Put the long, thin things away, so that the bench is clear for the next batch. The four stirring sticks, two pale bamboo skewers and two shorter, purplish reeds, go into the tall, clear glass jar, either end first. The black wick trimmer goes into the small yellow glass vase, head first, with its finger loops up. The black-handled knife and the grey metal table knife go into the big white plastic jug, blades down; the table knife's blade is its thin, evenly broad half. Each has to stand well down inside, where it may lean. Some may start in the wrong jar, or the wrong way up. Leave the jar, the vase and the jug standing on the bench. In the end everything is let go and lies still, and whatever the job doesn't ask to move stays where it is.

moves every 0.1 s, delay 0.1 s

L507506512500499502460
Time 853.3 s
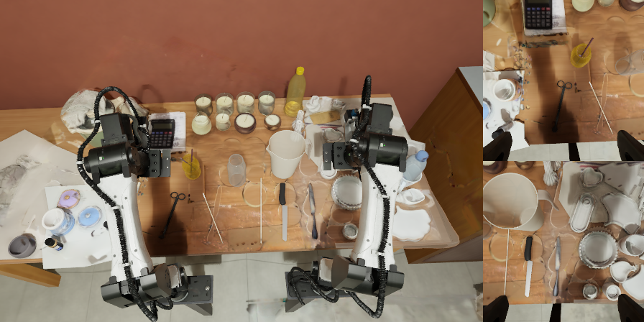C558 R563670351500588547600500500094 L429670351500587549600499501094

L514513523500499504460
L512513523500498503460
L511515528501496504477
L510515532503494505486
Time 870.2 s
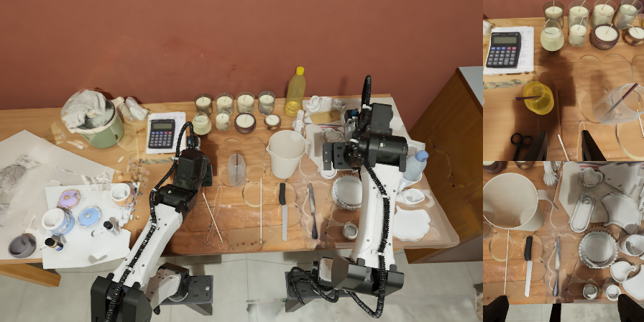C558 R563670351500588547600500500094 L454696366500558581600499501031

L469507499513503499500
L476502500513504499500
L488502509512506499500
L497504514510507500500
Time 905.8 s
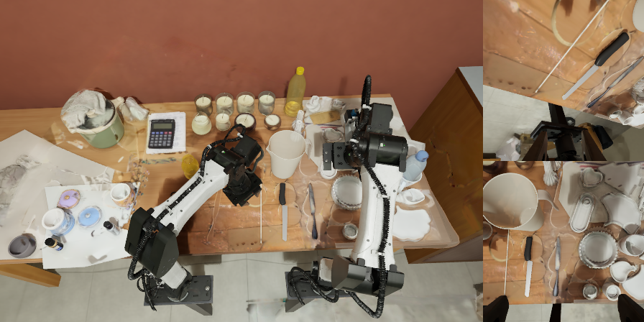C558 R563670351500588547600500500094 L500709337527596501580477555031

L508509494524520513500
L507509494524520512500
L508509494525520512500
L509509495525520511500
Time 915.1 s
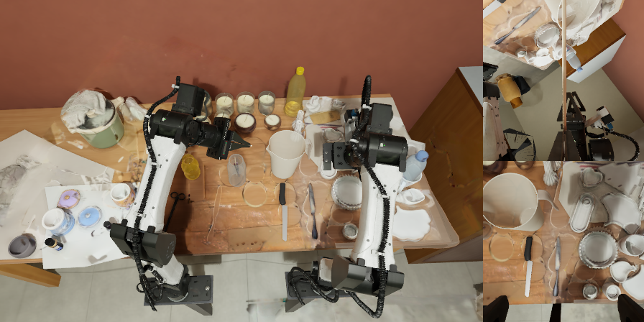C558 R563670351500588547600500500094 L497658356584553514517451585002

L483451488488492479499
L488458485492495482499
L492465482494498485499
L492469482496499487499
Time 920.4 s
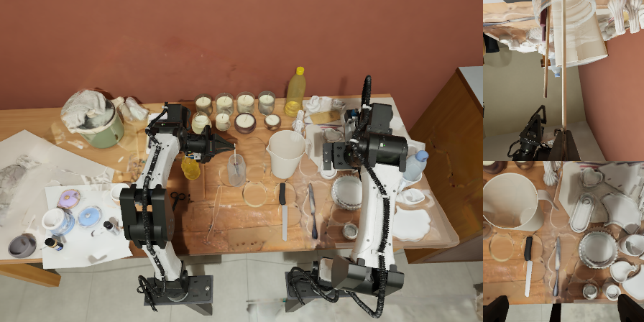C558 R563670351500588547600500500094 L488688372592538510495486599002

L501507499497500498499
L501506498497500497499
L500505499497500498499
L500505498497500498499
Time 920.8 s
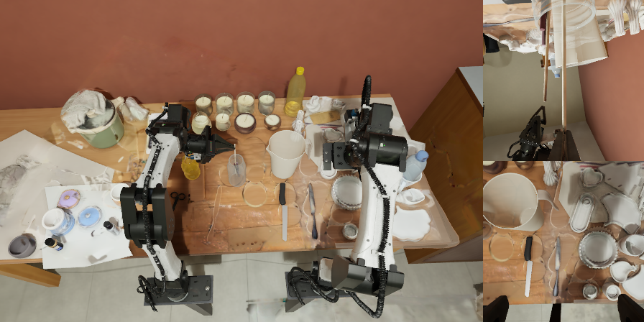C558 R563670351500588547600500500094 L488688372592538510495486599002

L500504499497500498499
L501503499
hold
hold
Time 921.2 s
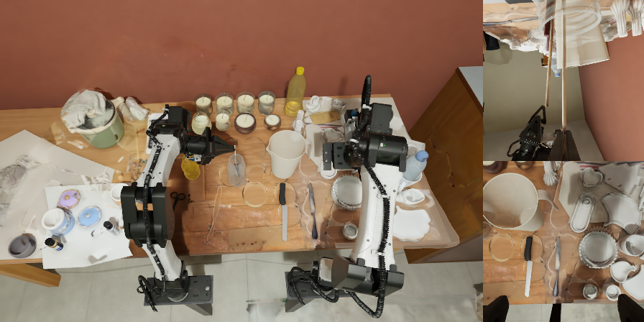C558 R563670351500588547600500500094 L489689371593537509495487599002

hold
hold
hold
L500500500500500500539
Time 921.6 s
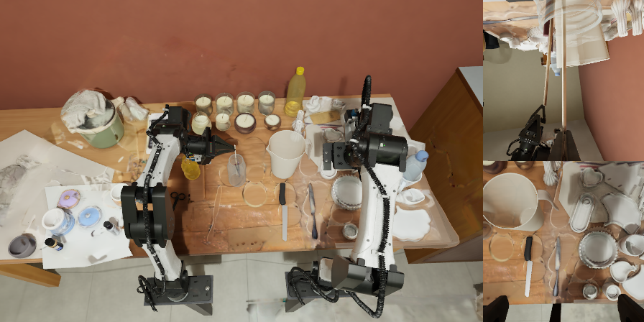C558 R563670351500588547600500500094 L489689371593536509495488599002

L500500500500500500539
L500500500500500500524
hold
hold
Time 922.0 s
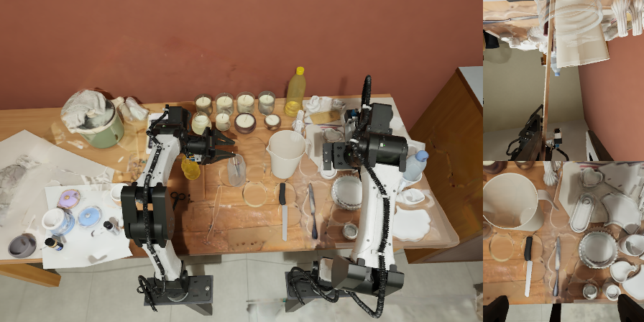C558 R563670351500588547600500500094 L489689371593536509495488599039

hold
L491490499
L481479498
L471477494504503504500
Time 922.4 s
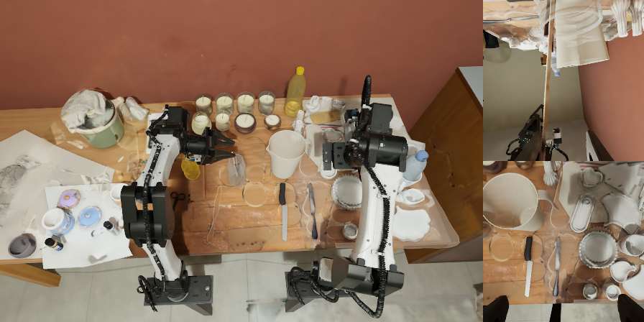C558 R563670351500588547600500500094 L485687373593537510494488599039

L466478488509507508500
L473495480512513512500
L480513475512516516500
L485525473513519519500
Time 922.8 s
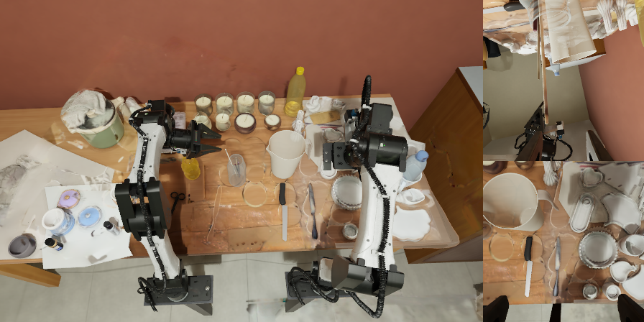C558 R563670351500588547600500500094 L477686371590543508503476597039

L486528475515519520500
L483527478516520521500
L482529479516520521500
L480531478514521521500
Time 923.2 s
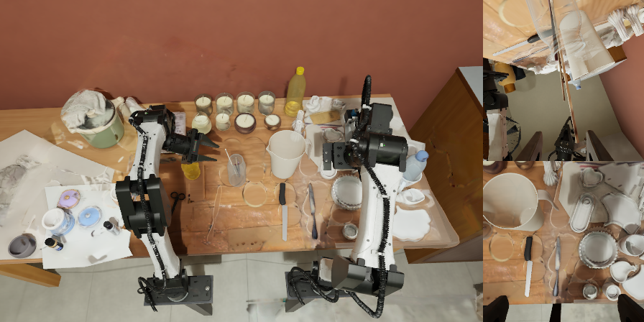C558 R563670351500588547600500500094 L473693368583555503521464591039

L478532478513522521500
L476528478513523520500
L474527478512523520500
L472525477511523520500
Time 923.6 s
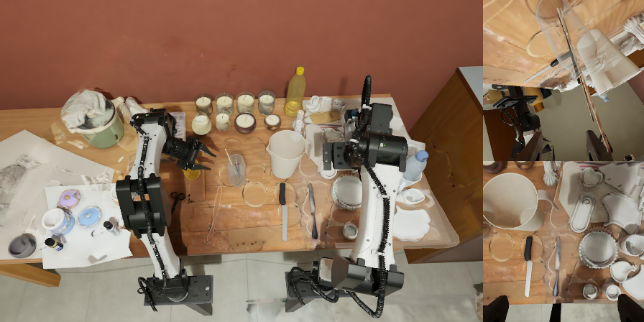C558 R563670351500588547600500500094 L467703365572569497546456577039

L470523477510524521500
L469520477510525521500
L467517478510526520500
L466515477510526520500
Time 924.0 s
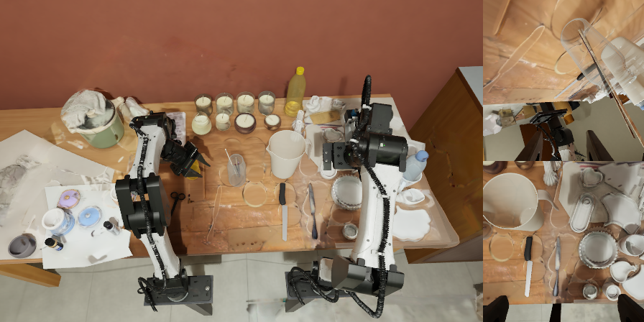C558 R563670351500588547600500500094 L461709363560579493564457563039

L464513477510526520500
L464512477510527520500
L463508479512527521500
L463505482514528521500
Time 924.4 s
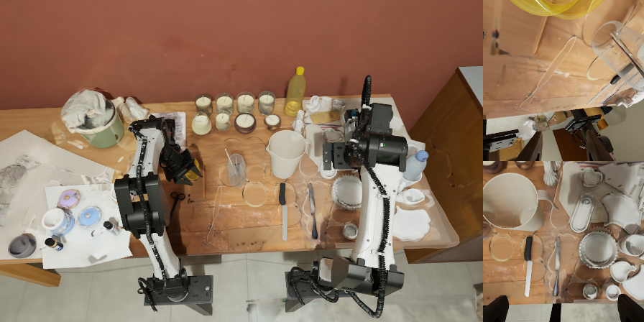C558 R563670351500588547600500500094 L451716357544588486584465542039

L462504484515528521500
L461505486516528520500
L460507487515528520500
L459508489515527521500
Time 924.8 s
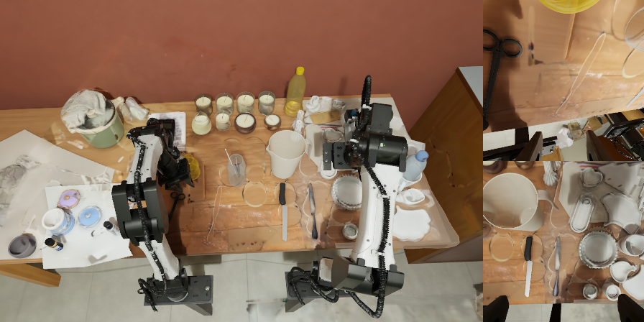C558 R563670351500588547600500500094 L444720354531594487594472521039

L460508491515528521500
L460511493515528521500
L460512495515527521500
L467506499513521518500
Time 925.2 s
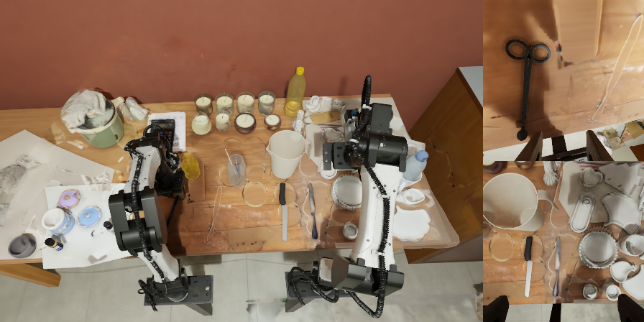C558 R563670351500588547600500500094 L436726350516598492599484497039

L474506503511516515500
L480507506509512512500
L483509503507509511500
L484507502506507510500
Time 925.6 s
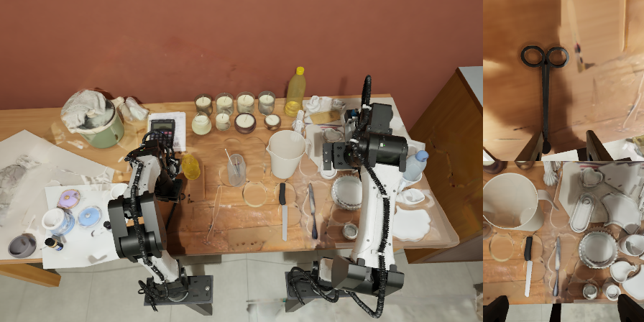C558 R563670351500588547600500500094 L432732350509600496598491485039

L484503503506506509500
L485501504505505509500
L486500503505505508500
L487500502504504508500
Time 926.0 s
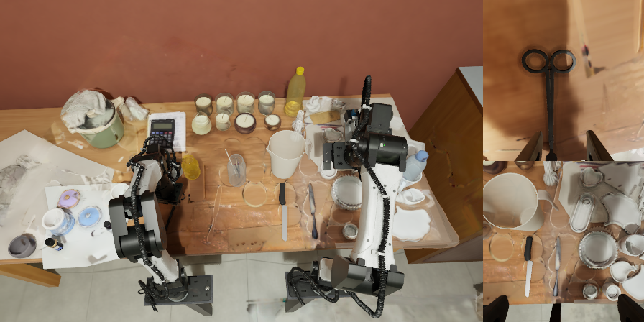C558 R563670351500588547600500500094 L431736350507600499598493482039

L487501501503504508500
L487500501503504508500
L487498501503504508500
L488496500502503507500
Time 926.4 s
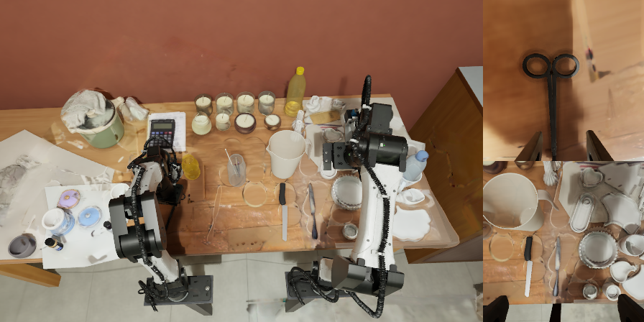C558 R563670351500588547600500500094 L431738350506600500598494481039

L488494500502503507500
L489494500501503507500
L489494499501503507500
L489494499501503507500
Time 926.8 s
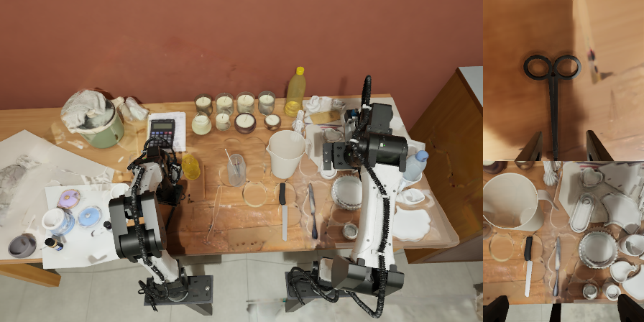C558 R563670351500588547600500500094 L430738351505600500598495480039

L491494499501502506500
L494494500501501504500
L496494500
L498496500
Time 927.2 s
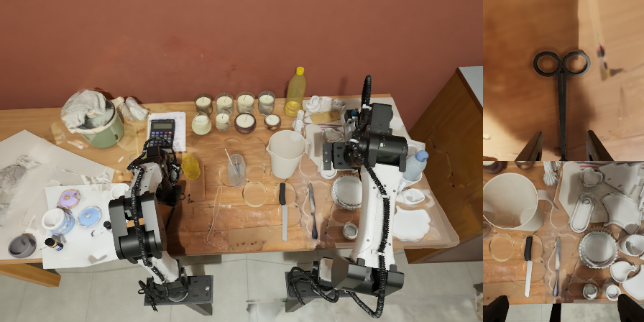C558 R563670351500588547600500500094 L428737351500600501598500478039

L499498499
L501499499
L501499499
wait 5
L501508500
L500516500
L500522500
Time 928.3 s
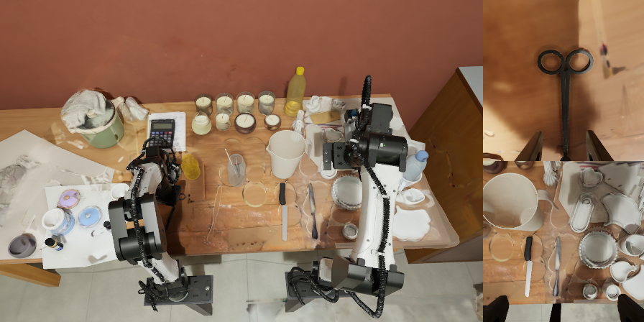C558 R563670351500588547600500500094 L427737350500600501598501478039

L500525500
L500525503
L499524504
L499523504
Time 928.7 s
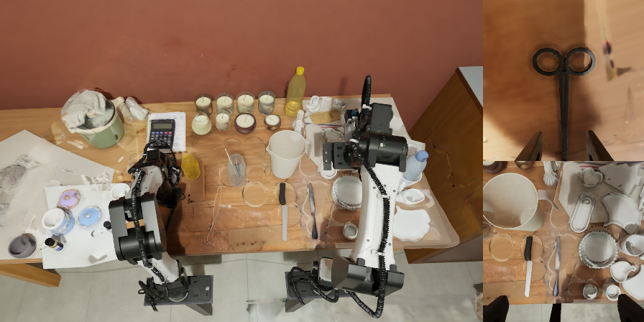C558 R563670351500588547600500500094 L427741350499600502598501479039

L499523503
L500522502
L500523501
L500520501
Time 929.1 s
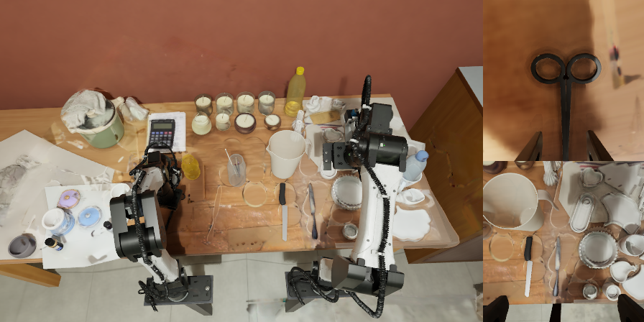C558 R563670351500588547600500500094 L427743350499600502598501479039

L500517502
L500515501
L500514500
L500514500
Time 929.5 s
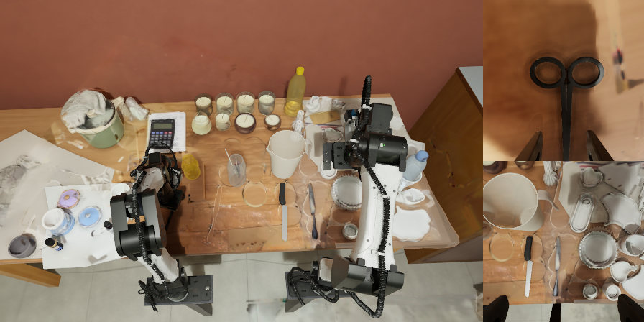C558 R563670351500588547600500500094 L427744350499600503598501479039

L500514499
L500511499
L500506500
L500502502
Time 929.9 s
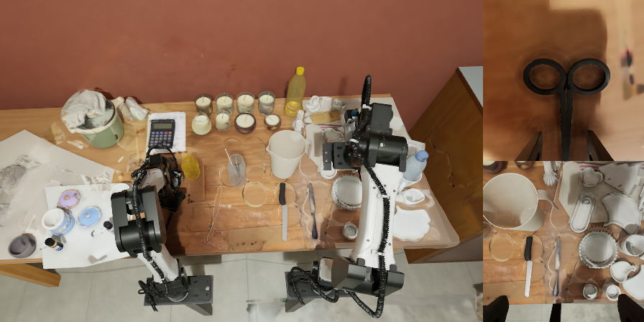C558 R563670351500588547600500500094 L427747350500600501598501479039

hold
hold
hold
hold
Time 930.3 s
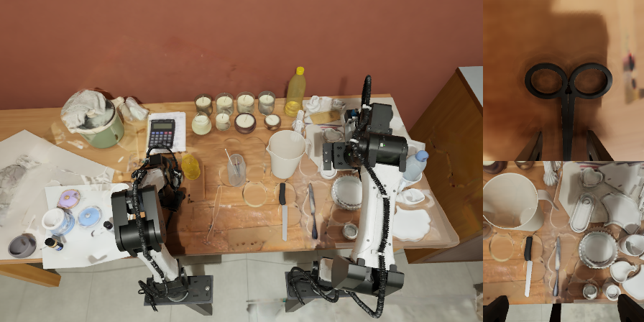C558 R563670351500588547600500500094 L427748350499600501598501479039

hold
L500500499500500500460
L500500499500500500460
L500500499500500500483
L500500499500500500492
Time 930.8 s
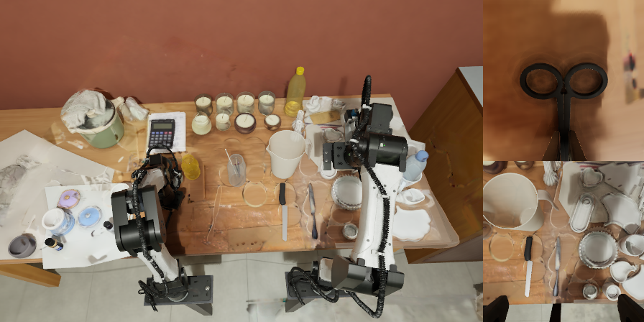C558 R563670351500588547600500500094 L427748350499600501598501479008

L500500499500500500492
L500500499500500500492
L500493499
L500487500
L499466500504501498492
L497444500508501495492
L500432508515503491492
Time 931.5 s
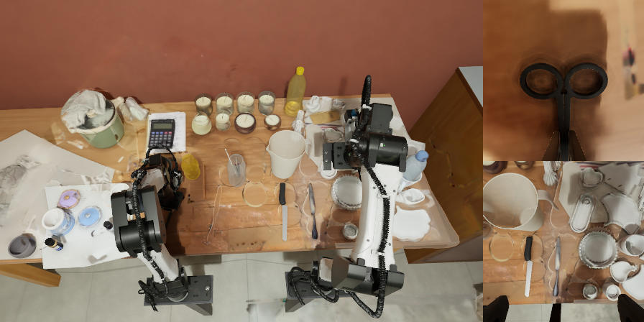C558 R563670351500588547600500500094 L426744349500600501598500479008

L506429518521505487492
L515440520522507484492
L520447520522509483492
L522449524524509482492
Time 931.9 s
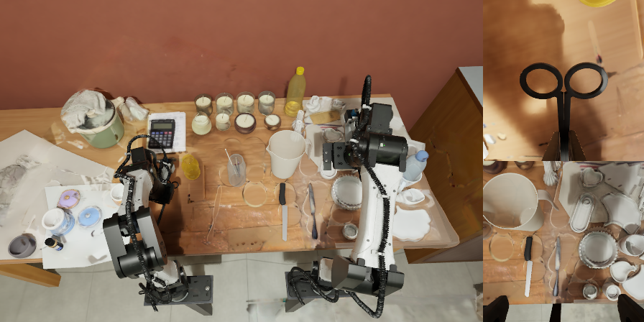C558 R563670351500588547600500500094 L426728353511597521597495475008

L522446528527509483492
L521444532529509483492
L521441535531509483492
L520439539533509483492
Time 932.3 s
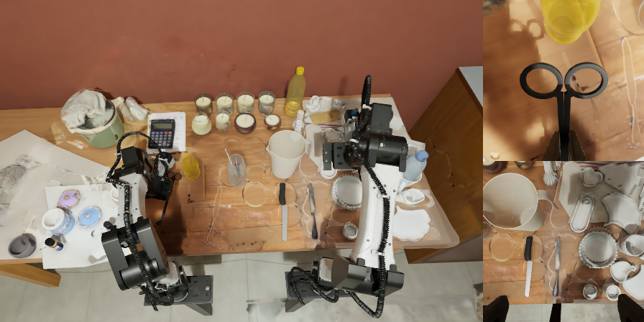C558 R563670351500588547600500500094 L432719359529588538593483467008

L519436540535509484492
L519434540535510484492
L518431539536510484492
L517430538537510484492
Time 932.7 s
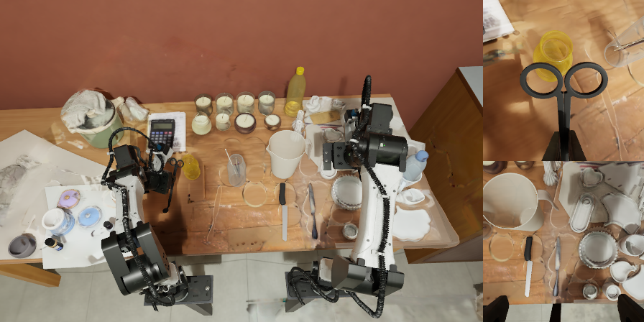C558 R563670351500588547600500500094 L435711366542574552589478460008

L517427537537510484492
L517426535537511484492
L517426532536511484492
L516427529536511484492
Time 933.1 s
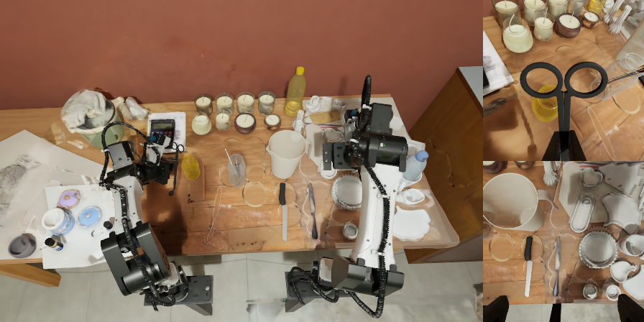C558 R563670351500588547600500500094 L439699375554552566583479448008

L515429526535512484492
L515433523533513484492
L514436521532514485492
L513450517528512489492
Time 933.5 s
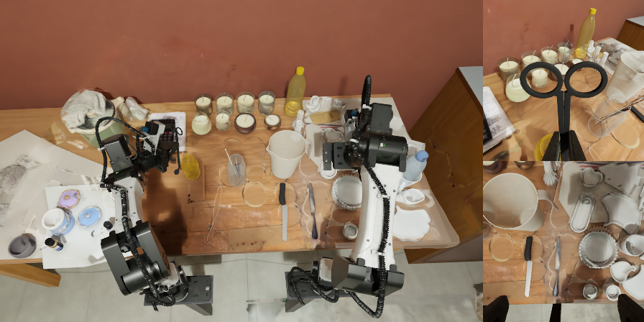C558 R563670351500588547600500500094 L441685384564524573577485438008

L513461511524510493492
L513468507521509496492
L513470505520508498492
L515473505519508499492
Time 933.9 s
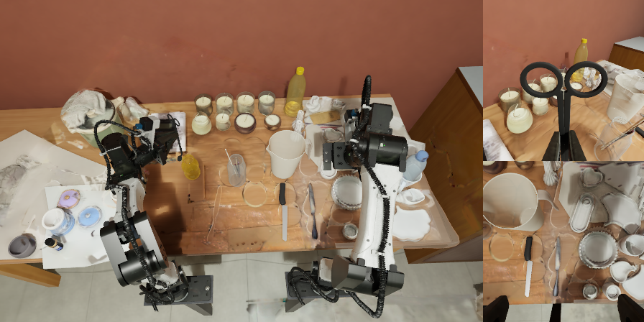C558 R563670351500588547600500500094 L441680388567509573574490433008

L514477502515507499492
L513479500512507500492
L511480497509506500492
L510483497507505501492
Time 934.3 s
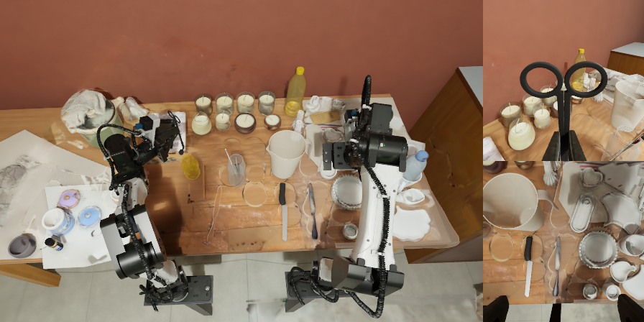C558 R563670351500588547600500500094 L442677389569502572572496431008

L510486497506505500492
L510487497505504500492
L508489498504504501492
L505493499503502501492
